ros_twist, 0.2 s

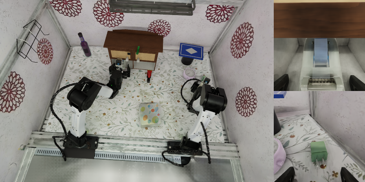R 429 -462 37, 86 -46 -23, -47 -88 1, 69. L 499 110 107, 99 -4 -16, -5 -100 -3, 91. Camera -122 -21 935, 46 1 -89, 5 -100 1

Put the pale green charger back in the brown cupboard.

right_twist: {linear: {x: 0.076, y: -0.028, z: -0.026}, angular: {x: -0.01, y: -0.01, z: 0.18}}
right_gripper: {position: 0.069}
left_twist: {linear: {x: -0.135, y: 0.024, z: 0.032}, angular: {x: -0.04, y: 0.00, z: 0.04}}
left_gripper: {position: 0.092}
